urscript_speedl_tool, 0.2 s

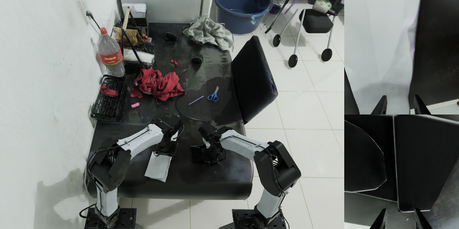R 173 947 336, -3 100 -6, 98 5 20, 36. L -36 918 364, 7 100 -2, 97 -7 -24, 37. Camera 976, -1 84 54, 100 1 0

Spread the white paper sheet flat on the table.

speedl(in_tool([-0.001, 0.000, 0.028, 0.01, 0.02, 0.00]), a=5) # right
rq_move(159) # right
speedl(in_tool([0.000, 0.000, 0.000, 0.00, 0.00, 0.00]), a=5) # left
rq_move(157) # left
